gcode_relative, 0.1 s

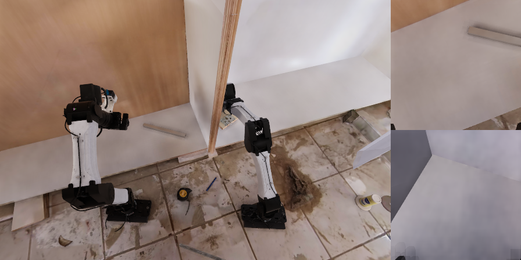R 606 -59 98, 58 53 -62, 67 -74 -1, 88. L 274 347 316, 46 -2 -89, -2 -100 1, 95. Camera -184 4 992, 54 1 -84, 4 -100 1

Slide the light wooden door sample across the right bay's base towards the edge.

T1 G91 G1 X-0.2 Y-0.1 Z-0.4 A-0.2 B0.0 C0.1 S88.2
